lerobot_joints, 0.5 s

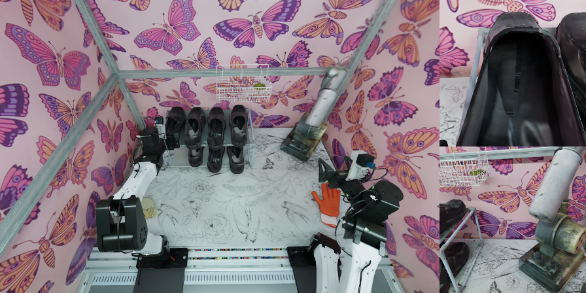R joints -30 25 41 -18 -35 0, 233 -326 351, 99 10 -4, 9 -99 -3, 92. L joints 3 83 59 4 6 2, 464 311 252, 93 -5 -37, -5 -100 0, 92. Camera -127 65 868, 64 0 -77, -1 -100 -1
{"right_j1.pos": -29.9, "right_j2.pos": 25.0, "right_j3.pos": 40.7, "right_j4.pos": -18.1, "right_j5.pos": -35.1, "right_j6.pos": 0.1, "right_grip.pos": 100, "left_j1.pos": 3.0, "left_j2.pos": 83.3, "left_j3.pos": 58.6, "left_j4.pos": 3.7, "left_j5.pos": 5.7, "left_j6.pos": 2.0, "left_grip.pos": 99}

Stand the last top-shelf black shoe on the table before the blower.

{"right_j1.pos": -29.9, "right_j2.pos": 25.0, "right_j3.pos": 40.7, "right_j4.pos": -18.1, "right_j5.pos": -35.1, "right_j6.pos": 0.1, "right_grip.pos": 100, "left_j1.pos": 2.6, "left_j2.pos": 83.3, "left_j3.pos": 58.8, "left_j4.pos": 3.5, "left_j5.pos": 5.1, "left_j6.pos": 1.8, "left_grip.pos": 54}
